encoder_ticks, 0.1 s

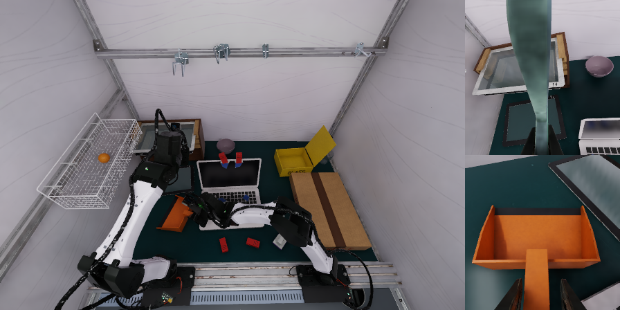R joints 64 127 86 3 -4 -2, 239 237 64, 27 74 -62, 94 -34 1, 36. L joints -16 74 86 -44 -22 -1, 377 265 358, 86 15 -49, 3 -97 -24, 11. Camera -134 52 890, 66 0 -75, -1 -100 0
2779,3492,3023,2080,1999,2021,36,1861,2896,3024,1552,1793,2042,11

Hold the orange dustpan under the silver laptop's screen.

2779,3496,3026,2080,1995,2018,0,1861,2896,3024,1552,1793,2042,0
